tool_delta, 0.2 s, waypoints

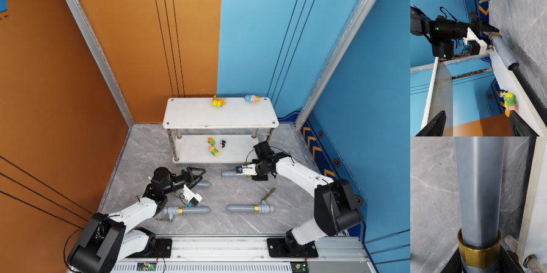R 235 811 438, -17 94 29, -3 -30 95, 41. L -22 706 378, 90 13 41, -20 97 12, 75. Camera 893, -1 76 65, 100 1 0

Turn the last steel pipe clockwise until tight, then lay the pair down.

R465461533524487507459 L505510499497503495501
